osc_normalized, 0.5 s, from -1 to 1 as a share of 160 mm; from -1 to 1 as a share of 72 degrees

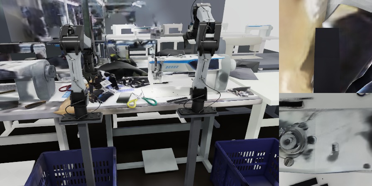R 272 -349 311, 48 0 -87, 2 -100 1, 85. L 269 289 96, 6 1 -100, 12 -99 0, 19. Camera -914 86 510, 92 -8 -38, -9 -100 -1

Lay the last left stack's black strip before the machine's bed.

[0.000, 0.000, 0.000, 0.000, 0.000, 0.000, -0.87, -0.048, -0.174, -0.026, -0.005, 0.022, -0.081, 0.66]
